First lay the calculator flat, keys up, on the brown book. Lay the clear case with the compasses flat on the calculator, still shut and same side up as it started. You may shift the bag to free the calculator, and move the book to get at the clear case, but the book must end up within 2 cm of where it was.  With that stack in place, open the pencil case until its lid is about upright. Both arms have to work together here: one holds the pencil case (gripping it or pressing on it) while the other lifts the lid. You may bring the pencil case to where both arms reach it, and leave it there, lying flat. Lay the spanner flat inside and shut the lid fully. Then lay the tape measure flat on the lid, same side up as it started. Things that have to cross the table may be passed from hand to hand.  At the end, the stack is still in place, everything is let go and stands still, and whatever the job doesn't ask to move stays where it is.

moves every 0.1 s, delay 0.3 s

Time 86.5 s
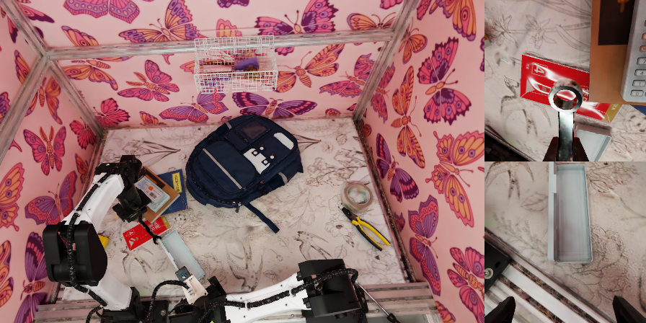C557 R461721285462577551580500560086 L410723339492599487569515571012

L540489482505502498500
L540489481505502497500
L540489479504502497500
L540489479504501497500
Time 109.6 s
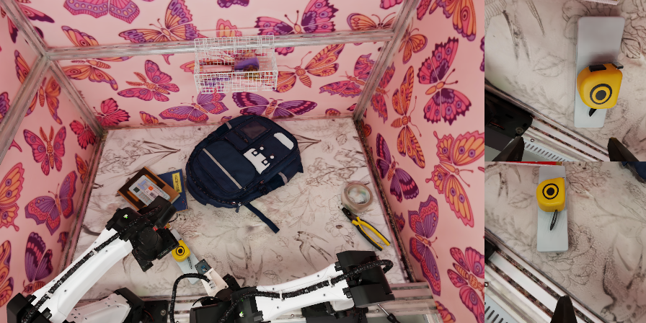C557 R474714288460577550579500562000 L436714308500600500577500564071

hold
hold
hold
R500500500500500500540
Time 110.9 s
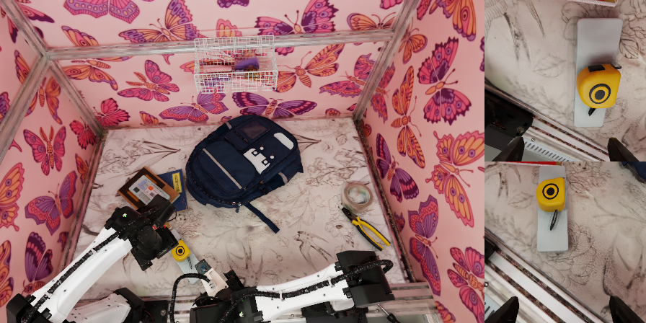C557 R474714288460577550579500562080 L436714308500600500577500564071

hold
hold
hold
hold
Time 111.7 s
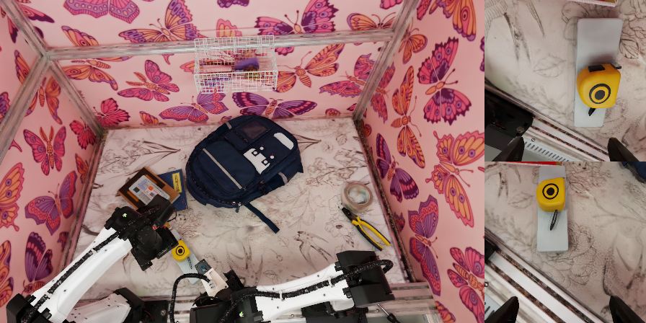C557 R474714288460577550579500562080 L435714308500600500577500564071

hold
hold
hold
hold
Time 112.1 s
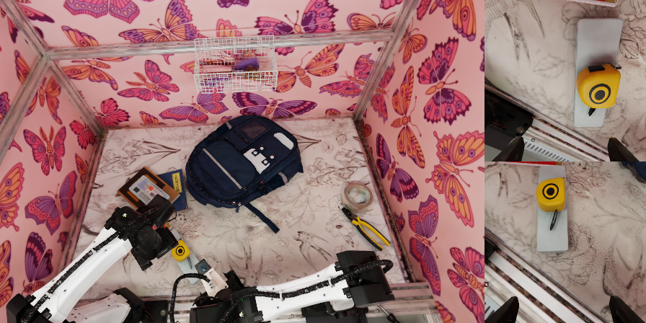C557 R474714288460577550579500562080 L435714308500600500577500564071

done
